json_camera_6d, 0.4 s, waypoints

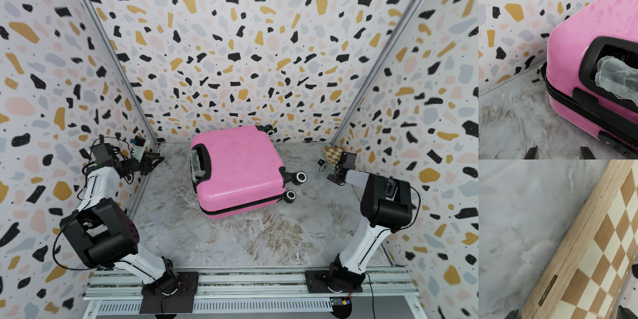R 538 70 936, 38 2 92, 50 -85 -18, 65. L -347 -12 734, 59 -32 74, 78 48 -41, 28. Camera 802, 1 -64 -77
{"right": {"position": [0.538, 0.070, 0.936], "rotation": [-0.780, -0.529, 0.335, 0.496, -0.848, -0.184], "gripper": 0.065}, "left": {"position": [-0.347, -0.012, 0.734], "rotation": [0.221, -0.820, -0.527, 0.776, 0.475, -0.414], "gripper": 0.028}}

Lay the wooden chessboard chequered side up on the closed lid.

{"right": {"position": [0.599, 0.063, 0.887], "rotation": [-0.934, -0.199, 0.298, 0.157, -0.975, -0.158], "gripper": 0.077}, "left": {"position": [-0.347, -0.012, 0.733], "rotation": [0.217, -0.823, -0.526, 0.773, 0.474, -0.422], "gripper": 0.028}}
